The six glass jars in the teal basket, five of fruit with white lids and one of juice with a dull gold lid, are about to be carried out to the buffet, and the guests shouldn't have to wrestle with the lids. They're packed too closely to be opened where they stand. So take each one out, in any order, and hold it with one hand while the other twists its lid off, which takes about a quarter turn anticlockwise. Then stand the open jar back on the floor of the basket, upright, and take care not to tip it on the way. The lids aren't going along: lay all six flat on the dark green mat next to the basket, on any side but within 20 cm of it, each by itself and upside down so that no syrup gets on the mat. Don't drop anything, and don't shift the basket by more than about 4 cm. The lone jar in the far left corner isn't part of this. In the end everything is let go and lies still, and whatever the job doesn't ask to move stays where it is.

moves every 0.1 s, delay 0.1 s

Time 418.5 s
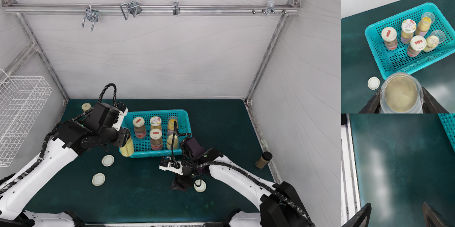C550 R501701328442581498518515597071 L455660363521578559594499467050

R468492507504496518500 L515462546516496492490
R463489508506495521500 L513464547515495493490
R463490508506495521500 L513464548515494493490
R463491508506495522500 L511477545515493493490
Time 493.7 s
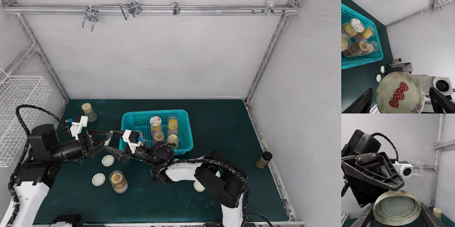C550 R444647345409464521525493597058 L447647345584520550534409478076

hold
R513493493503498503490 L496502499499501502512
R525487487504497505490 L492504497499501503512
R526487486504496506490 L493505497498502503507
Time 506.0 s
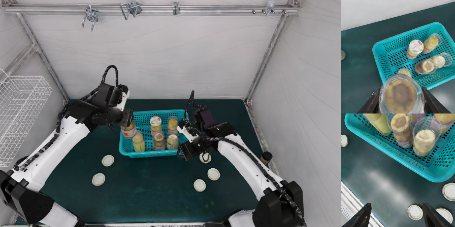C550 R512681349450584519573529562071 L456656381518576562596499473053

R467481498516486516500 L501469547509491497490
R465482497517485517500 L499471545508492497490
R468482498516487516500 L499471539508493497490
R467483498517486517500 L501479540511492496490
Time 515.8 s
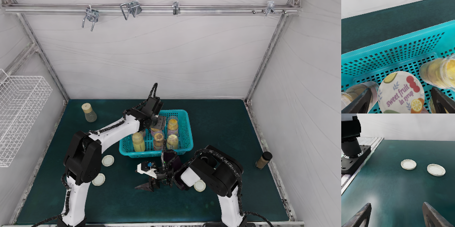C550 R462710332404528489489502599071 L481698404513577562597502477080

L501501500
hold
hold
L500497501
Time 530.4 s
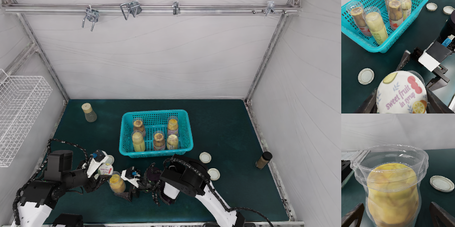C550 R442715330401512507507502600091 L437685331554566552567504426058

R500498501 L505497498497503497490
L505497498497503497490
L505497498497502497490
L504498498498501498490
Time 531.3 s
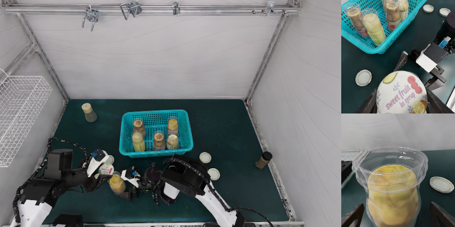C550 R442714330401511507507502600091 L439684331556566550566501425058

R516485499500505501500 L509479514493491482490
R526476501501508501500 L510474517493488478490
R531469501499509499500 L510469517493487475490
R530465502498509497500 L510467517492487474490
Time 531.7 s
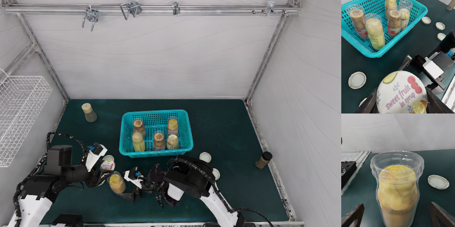C550 R449709328401511510511501599091 L441679334562560550571483432058

R524464504497508497500 L510467516492488475490
R521469506496507496500 L510469515492490476490
R517484508495507495500 L508474512494492480490
R513488509496505497500 L506476511494493482490
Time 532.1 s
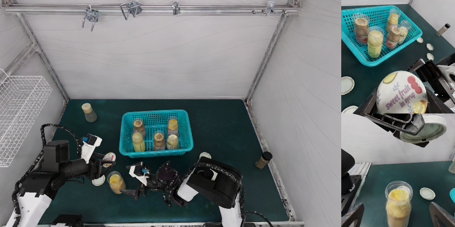C550 R454689327401505514514498599091 L444671338569550552572459443058

R510487511497504500500 L505476510494494483490
R508479512498503504500 L505475511494494483490
R506481511498502504500 L504479509496496486490
R505475511500502507500 L504479508496496486490
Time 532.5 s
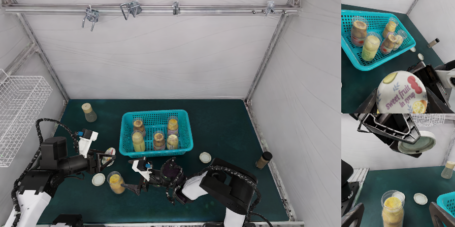C550 R457682330401500517517497599091 L445667340573543553568445451058

R504469514502502510500 L504478508495496486490
R504459517504502514500 L504475509494496484490
R502463514503501512500 L504479508497497488490
R502458514504501514500 L503479507496497487490
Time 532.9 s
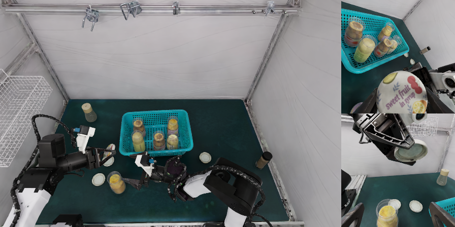C550 R458674333402490518519495598091 L446662342576538552562434458058

R503455514505501515500 L504478507495497486490
R504451517506501517500 L503475507494497484490
R497454525504504517500 L504470508492498482490
R489461532502506515500 L504467508489498479490
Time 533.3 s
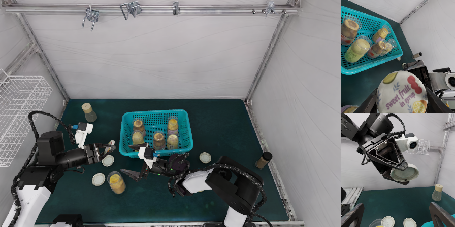C550 R458661337405475518520491597091 L446658343579533552554424465058

R473477530499506508500 L504467507489499479490
R464493527497505501500 L504469505489499480490
R467503521496505498500 L503474503491500484490
R467507516495504496500 L502479503495500488490
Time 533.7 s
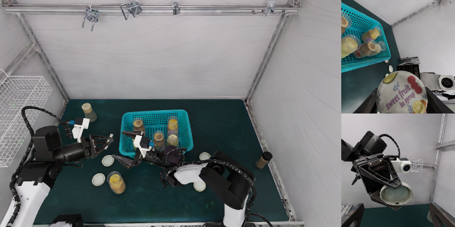C550 R449650343408464518523489597091 L447650345584523550538410478058

R470510514494503496500 L501485503497500492490
R475510514495503496500 L500490503499500495490
R482508512495503497500 L500493501501500498490
R486507510496503497500 L499495499
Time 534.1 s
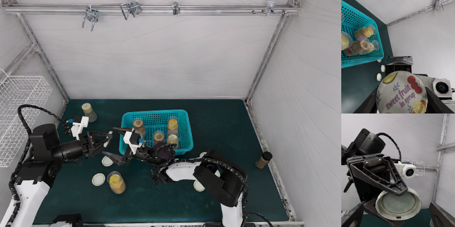C550 R444648344409464518523489597091 L447648345585521549534408481058

R491506507496503498500 L500496499
R494505506496502499500 L500496499
R497506506496502499500 L500496500
R498504505496502499500 L500496500
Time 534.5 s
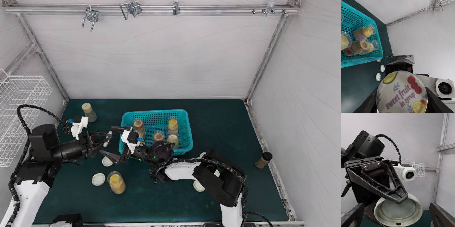C550 R443647344409463518523489597091 L447648345585521549534408480058

R500501504497502500500 L500497500
R501499503497502500500 L500497500
R502498503497502500500 L500497500
R502499503497502500500 L500497500
R501499503497502500500 L500497500
R501500503497502500500 L500497500
R501501503496502500500 L500498501
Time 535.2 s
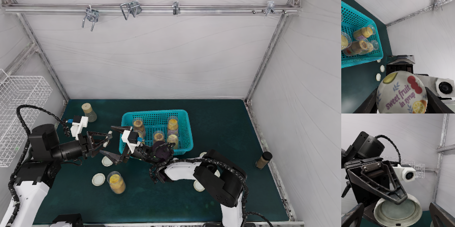C550 R443646344409462518524489597091 L447647344585520549534408479058

R501501503496502500500
R501501503496502500500
R501501503497502500500
R501501503497502500500
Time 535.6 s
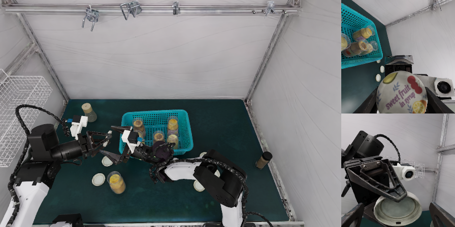C550 R443646344409462518524489596091 L447647344585520549534408478058

R501501503497501500500
R500501502497501500500
R500501502497501500500
R500501502497501500500
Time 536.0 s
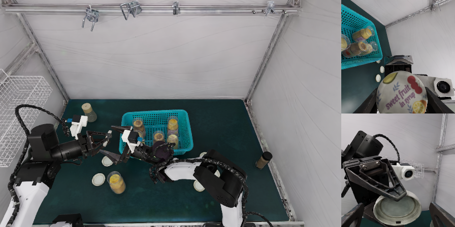C550 R443646344409462519524490596091 L447647345585519550534408478058

R501501502
R501501502
R501501502
R501501502
R500501502
R500502502
R500502501
R500503501
R500503501
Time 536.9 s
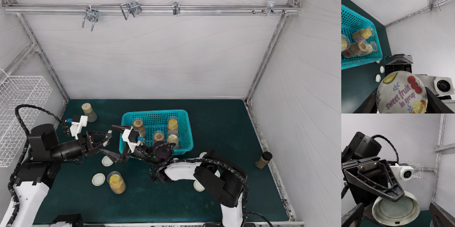C550 R443646345410462520525491596091 L447647345585519550534408478058

R500502500
R499502500
R500502500
R499502501
R499502501
R500502501499500499460
R499502501499500499460
R499502501499500499469
R500502501499500499485
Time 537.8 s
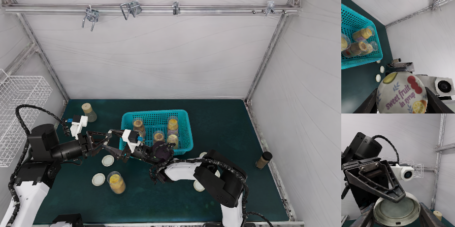C550 R443646344410462520525491596058 L447647345585519550534408478058

R500502501499500499485
R500502501499500499485
R500502501 L500500500500499501519
R500502501 L500500500500499501519
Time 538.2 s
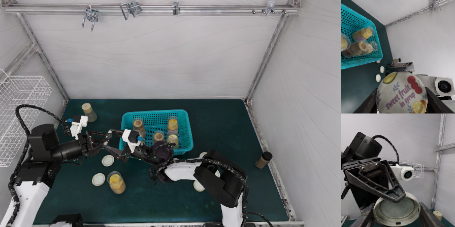C550 R443646344410462520525491596058 L447647345585519550534408478060

R500502501 L499500500500499501516
R499503501
R499503501
R499503501
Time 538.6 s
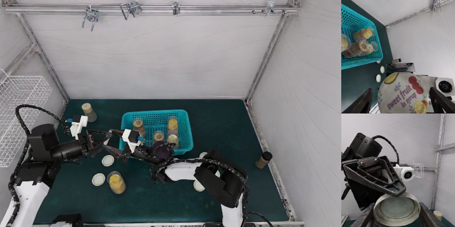C550 R443646344410462520525491597058 L447647345584520550534408478076

R512498495500499501490 L496502498499500502512
R525493488502497503490 L492504497499501504512
R526490487502497504490 L492503496499501504507
R529496493501498502490 L496508495500501508500
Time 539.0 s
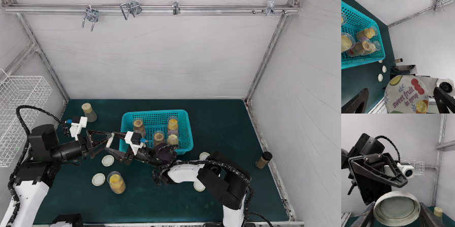C550 R448646341409463519523493597058 L445649345583523551537409481088

R531509500498499497490 L502515493502501511500
R534524504495500492490 L503523493502499515500
R524519504496499493490 L502519495502498513500
R523518507494500491490 L501522494502498515500
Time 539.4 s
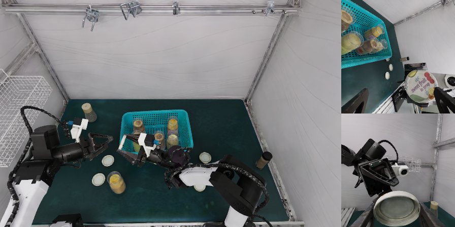C550 R460650342408468521524495597058 L446654343580532551548415479088

R525520511492500488490 L501527494502498517500
R531525514490502485490 L502530492502499518500
R533527516489502483490 L500532491503499520500
R532532514488501482490 L497531492504499521500
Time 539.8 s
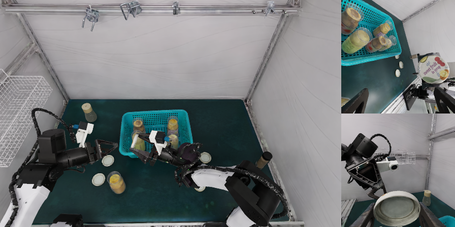C550 R470652345406477527528499596058 L448661341575542551559423477088

R529536514487501481490 L496529492504499521500
R531537515487501479490 L494529491504500521500
R532536515488500478490 L493529490504500522500
R528532513489499480490 L493526491504500520500
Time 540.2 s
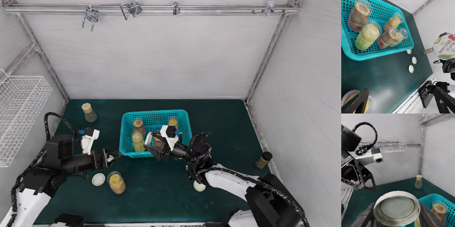C550 R482657351406495534534505594058 L448669338567553552572437472088

R528530511489499480490 L492524491504501520500
R529527510489499481490 L490523492504502520500
R529521510490499483490 L490522492504502519500
R531521510490499484490 L489522491504503520500
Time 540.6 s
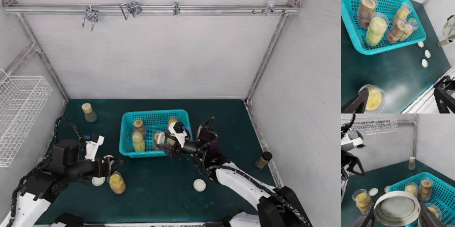C550 R494665356409517538540509591058 L447675334558563552582454466088

R531524510489498483490 L488521490505503520500
R531525509489498484490 L488519491505503519500
R531524508488498484490 L487519491505503520500
R532527508487498484490 L486518492505503520500
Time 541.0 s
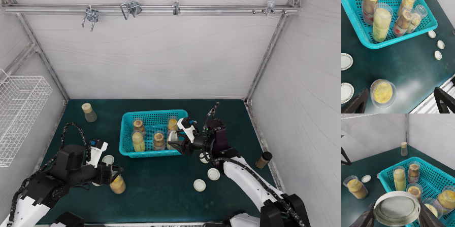C550 R504669360414532540545510589058 L445680332550569553586468460088

R531529509486498485490 L486517493505503519500
R533529509486498484490 L484517493505503519500
R534528507486498484490 L484517493505504520500
R535524507487499485490 L485515493505504519500
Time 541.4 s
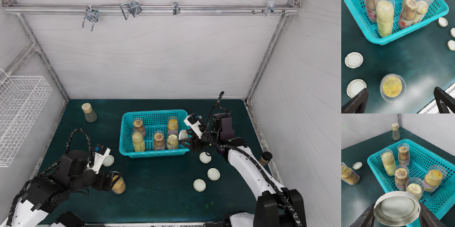C550 R517675366423551539551513585058 L442684329540573555587487453088

R537526508487500484490 L489516497505504516500
R537529509487501484490 L492516501506503513500
R536530509487501484490 L495515503507503511500
R537531509487501484490 L500519508507502507500
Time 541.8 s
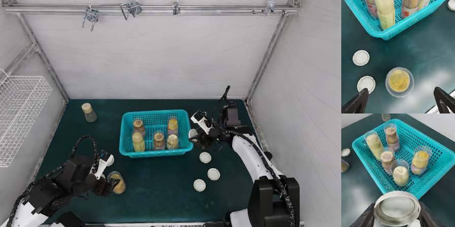C550 R529681371434566536557512581058 L441690327534577555585500447088

R537531510487501483490 L504522513507501503500
R536531510487501484490 L505524515506499500500
R535534509487502484490 L505517514505499499500
R535537508486502484490 L505509513504498499500
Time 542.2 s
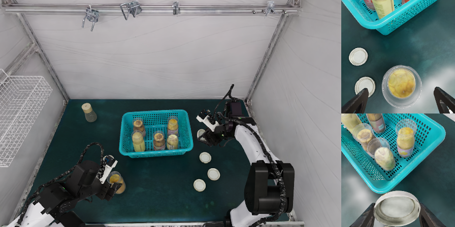C550 R539689375448579532563510577058 L441699329532577555584503446088

R532535507487502485490 L504504512504498499500
R532537507486502485490 L505498509503498497500
R532538507486502485490 L505494507503498495500
R529537506487502486490 L505491506502498494500
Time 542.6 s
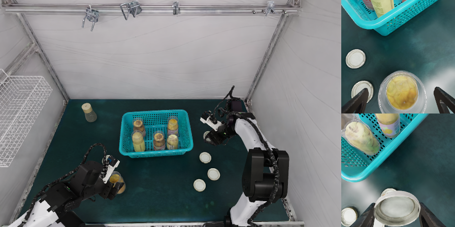C550 R549698379462589526567507573058 L442700330533576556585503447088

R530540505486504486490 L504492505502498495500
R530541504485505486490 L504493504502499496500
R529538504485505487490 L503493504502498497500
R524540502484506486490 L503493503502498497500
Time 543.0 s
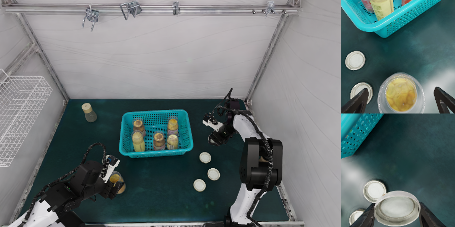C550 R556708382477596518572504570058 L443700330534575556585502447088

R518539499484506486490 L502494503502499497500
R513537497485505486490 L501494504502498497500
R508534494486504488490 L502494504502499497500
R504529493487503490490 L502494503501499498500
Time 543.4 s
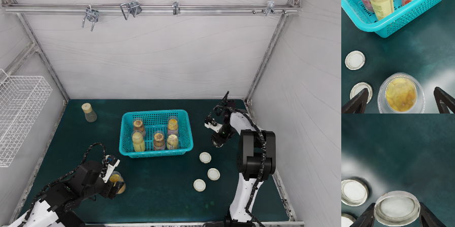C550 R561716383490599511576501565058 L443700330534575556585502447088

R502525493488503492490 L502494503501499498500
R502522493489503493490 L502494504502499497500
R501520492489502494490 L502494504502499497500
R499520491490501496490 L502494503502499497500
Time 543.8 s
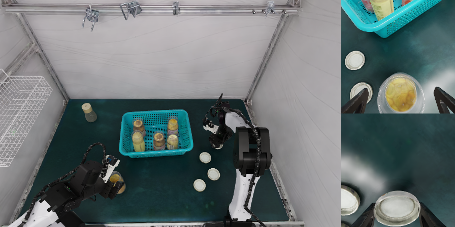C550 R561721384498600507577497563058 L443700330534575556585501447088

R497519492490500497490 L502494503502499498500
R496519491490499498490 L502494503502499498500
R497515493491498499490 L502494503
R498512493493497500490 L502494504502499498500
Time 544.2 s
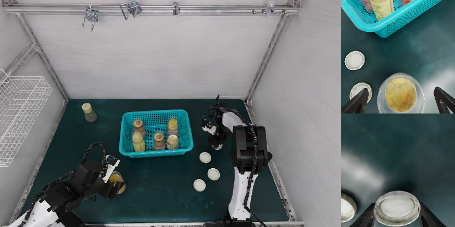C550 R561723385501600505577496563058 L443700330534575556585501447088

R498510493493497501490 L501494504502498498500
R498510492493498501490 L502494504502499498500
R498511491493498501490 L502494504502499498500
R498511491493498501490 L501494504502499498500
R498511491493498501490 L502494504502499498500
R498511491493498501490 L502494504502499497500
R498511491493498501490 L502494504502499497500
R498511491493498501490 L502494503502499498500
R498511491493498501490 L502494503502499498500
R498511491493498501490 L502494503502499498500
R498510492493498501490 L501494504502498498500
R498506493495498501490 L501494504502498498500
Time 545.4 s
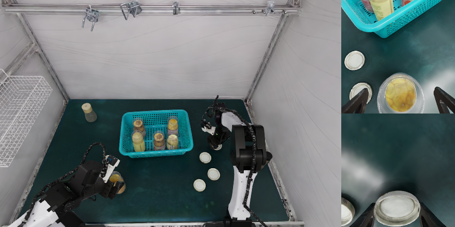C550 R561725384502600502577498564058 L443700330534575556585501447088

R498502495497498501490 L501494504502498498500
R498499497 L501494504502498498500
R498500498 L501494504502498498500
R498499498 L501494504502499498500
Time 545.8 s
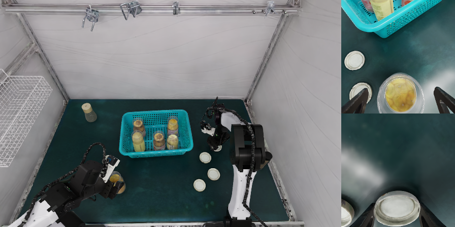C550 R561726383502600500577499564058 L443700331534575556585501447088

R498499498 L501494503
R498499498 L501495502
R498499498 L501496502
R498500498 L501496502
R498499499 L501496502
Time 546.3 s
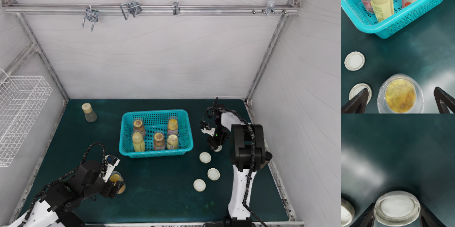C550 R561726383502600500576499565058 L443699331535575557585501447088

R498499499 L501496502
L501496502
L501496502
L501496502
R498500499499500501514 L501496502501500499460
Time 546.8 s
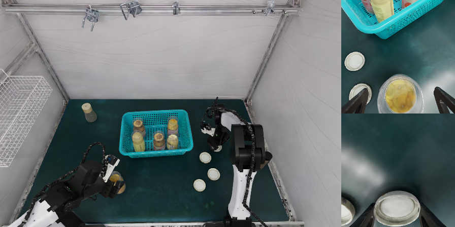C550 R561726383501600500576499565059 L443699331535575557585501447079

R498500499499500501514 L501496502501500499460
R499500500500500501512 L501497501501500499469
L501497501501500499486
L501497501501500499486
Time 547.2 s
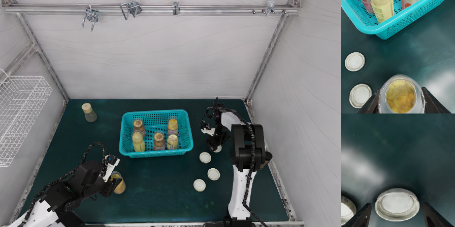C550 R561725383501600499576500565071 L443699331535574557585501448053

L500498501500500500486
R499490500501500501500 L504480506505500497490
R499479501503500501500 L507463512509499494490
R499464500503500501500 L507459511508499494490
R500450500504500500500 L507458511507498493490
R500451501505500500500 L506465509506498494490
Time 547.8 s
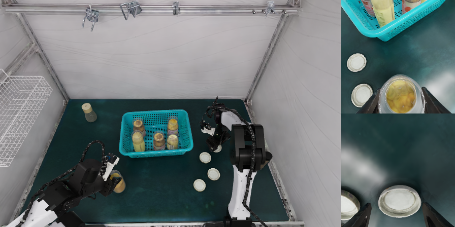C550 R560721383500600499576501565071 L444694332536573558585500448053

R500452498503500500500 L504459506504497496490
R500457494 L502450504502497497490
R500467495 L503439509504496497490
R500473497501500500500 L504435512505497496490
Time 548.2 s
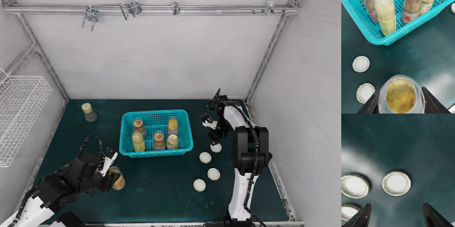C550 R560709384500600501576499565071 L445681333535573559587498451053

R500479498 L503440513505497497490
R500483498 L502460508503498498490
R500490500 L505461509503500498490
R501497499500500500500 L508459511503502499490
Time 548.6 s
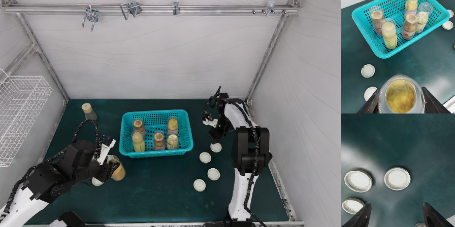C550 R560708383500600500576500565071 L446671335535572560587498451053

R501503499499500499500 L512449515504504498490
R501503499 L511454514506503497490
R501503499 L512458519507503496490
R501503499 L514463523506503497490
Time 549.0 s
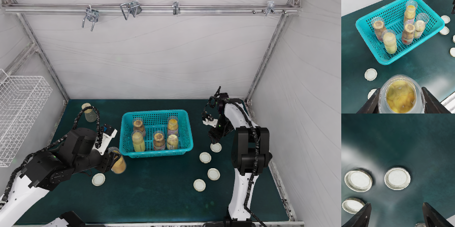C550 R560708383500600500576500565071 L449661339535572559587498451053

R501503499 L517461530505503497490
R501503499 L515463526507502496490
R501503499 L517466529508502495490
R501503499 L519471533509502495490
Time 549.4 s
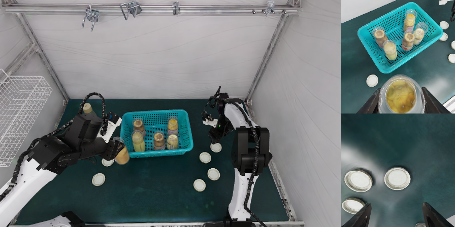C550 R560708383500600500576500565071 L453655348535574558587498450053

R501503499 L524472542509502495490
R501502499 L522472539510502494490
R501502499 L523468541512502493490
L524465542513502492490
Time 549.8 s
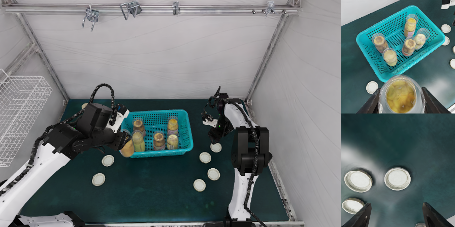C550 R560708383500600500576500565071 L457656356534575557587499450053

L527463548514502492490
L523465542514502492490
L523466542513502492490
L523465543513502493490
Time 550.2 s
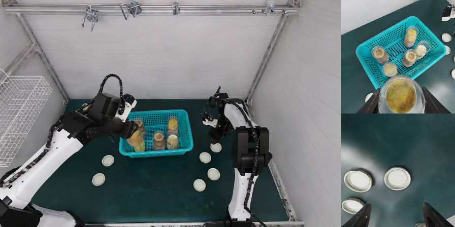C550 R560708383501600500576500565071 L463655367535573559587498450053

L526463548514502492490
L523465541514502493490
L522470540511502494490
L522472541509502495490
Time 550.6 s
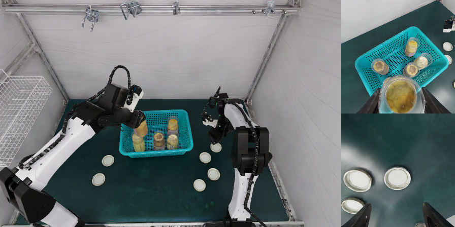C550 R560708383501600499576500565071 L469654378536571560587499450053

L521473542508502495490
L521477542507502496490
L520479540506502497490
L519478536507502497490
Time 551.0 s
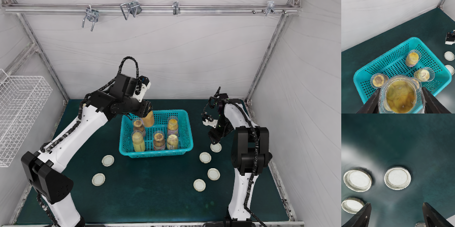C550 R560708383501600499576500565071 L477653394536570561587499450053

L518483536507499496490
L516489536507495496490
L512489530507494496490
L508491524510489493490
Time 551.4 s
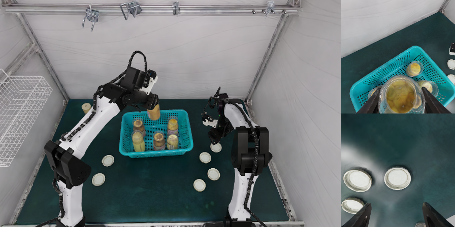C550 R560708383501600499576500565071 L481656403535570562588498452053

L502489517514485490490
L502496514514484490490
L504494511513485490490
L505480511515487489490
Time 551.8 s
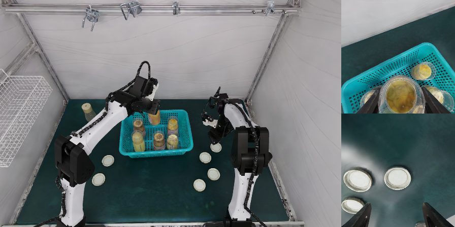C550 R560708383501600499576500565071 L481673404525574562593499464053

L506476514516488489490
L505482514514489491490
L504490513512490493490
L504486512511492494490
